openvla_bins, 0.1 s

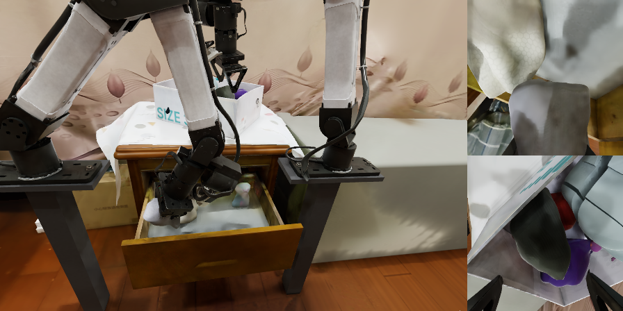R -19 -215 657, 0 75 66, -43 -59 68, 88. L -178 138 546, -53 69 49, 37 71 -60, 43. Camera 523, 6 -87 -49

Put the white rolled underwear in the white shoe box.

128 126 127 130 127 130 244 132 124 126 128 129 127 103
